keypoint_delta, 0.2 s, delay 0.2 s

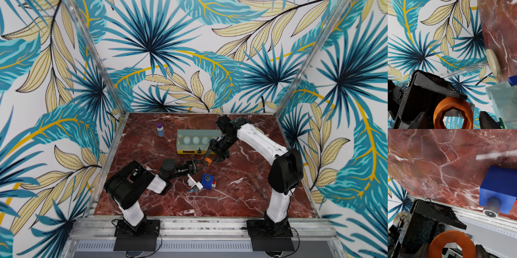R 83 715 378, -59 75 -30, 79 46 -41, 45. L 63 724 354, 96 -2 26, -7 94 33, 51. Camera 889, 1 78 62, 100 -1 0

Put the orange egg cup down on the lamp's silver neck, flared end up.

R499497494506506502499504512 L465501490499506501499497500
